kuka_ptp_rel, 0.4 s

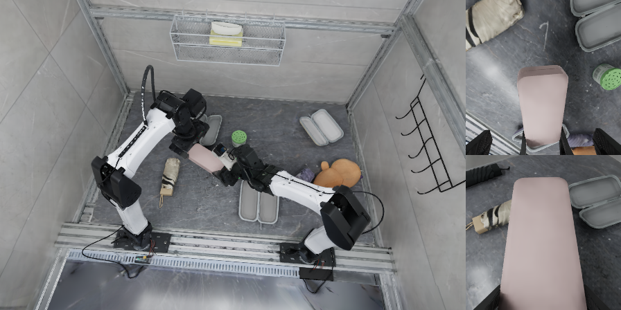R joints 50 86 53 -3 -8 -6, 259 36 146, 40 68 -61, 86 -51 0, 68. L joints -30 100 108 -89 1 -90, 298 133 225, 14 -11 -98, 85 -49 17, 93. Camera -180 -24 985, 51 2 -86, 7 -100 2

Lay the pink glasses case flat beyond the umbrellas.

R: PTP_REL {A1 1.60, A2 -0.41, A3 -0.24, A4 -0.12, A5 0.48, A6 0.09}
R: GRIP(26.5)
L: PTP_REL {A1 0.14, A2 0.17, A3 0.12, A4 -0.16, A5 0.18, A6 0.05}
L: GRIP(93.6)
